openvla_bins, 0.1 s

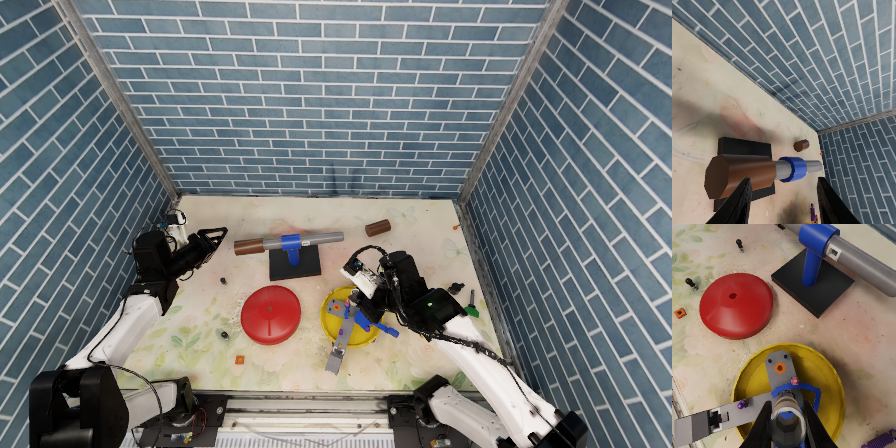R 49 175 746, -58 11 80, 58 -63 51, 21. L -316 32 823, 48 -48 74, 56 -48 -68, 46. Camera 899, 2 -62 -78

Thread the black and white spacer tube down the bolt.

128 128 129 126 128 127 0 128 128 128 128 128 128 128
